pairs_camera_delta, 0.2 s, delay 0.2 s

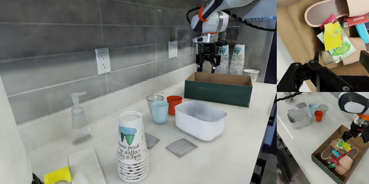R 409 -123 1014, 4 95 32, 63 22 -75, 70. Camera 373, -4 -95 -32

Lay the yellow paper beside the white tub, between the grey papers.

position x=-6 y=+30 z=+9 rotation rx=-2.9 ry=-6.6 rz=-2.4 grip=-12
